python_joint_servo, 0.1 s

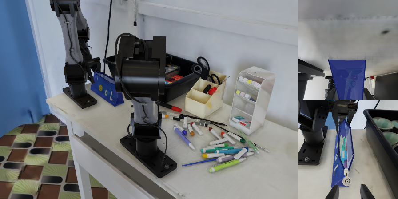R joints 47 51 12 11 -33 -24, 110 35 111, 8 91 -40, 99 -4 10, 31. L joints 54 88 38 -75 25 -30, 99 257 46, 2 -67 -74, 100 4 -1, 33. Camera -363 -685 530, 55 67 -50, 77 -63 0
right.servo_j([0.826, 0.893, 0.205, 0.187, -0.583, -0.423])
right.gripper.move(0.031)
left.servo_j([0.946, 1.536, 0.662, -1.310, 0.429, -0.520])
left.gripper.move(0.033)

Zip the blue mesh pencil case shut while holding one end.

right.servo_j([0.832, 0.911, 0.212, 0.187, -0.582, -0.420])
right.gripper.move(0.032)
left.servo_j([0.946, 1.537, 0.662, -1.310, 0.429, -0.517])
left.gripper.move(0.025)
